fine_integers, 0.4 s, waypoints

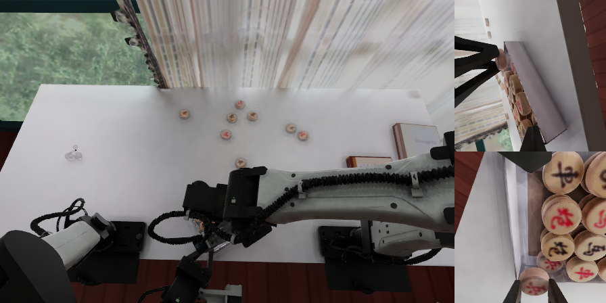R 36 -30 43, 0 -4 -100, 84 55 -3, 24. L -22 50 29, 80 -41 -44, -39 21 -90, 0. Camera -38 2 614, 41 2 -91, 2 -100 -1
3576,-2968,4304,14859,27467,-632,2362,-2186,5031,2899,-11739,19494,-12037,0

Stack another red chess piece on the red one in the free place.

3516,-2223,4852,15037,27568,18,1786,-2295,5206,2704,-11981,19579,-11803,0
